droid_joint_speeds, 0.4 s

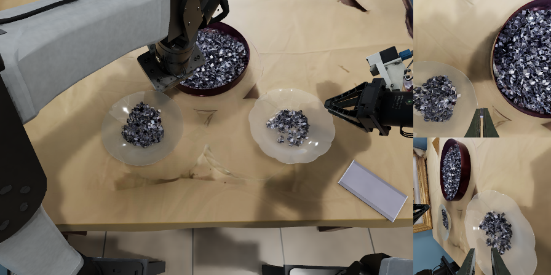R joints -22 94 53 -39 -51 -4, 322 -220 94, 40 68 -62, -4 -66 -75, 20. L joints -27 109 86 -57 -19 -62, 380 100 104, 30 21 -93, 61 -80 1, 5. Camera 50 7 548, 40 3 -91, 3 -100 -2

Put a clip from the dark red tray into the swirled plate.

[0.43, 0.14, 0.26, 0.11, 0.33, 0.06, 0.79, 0.10, -0.47, -0.62, 0.13, 0.03, 0.10, 1.00]
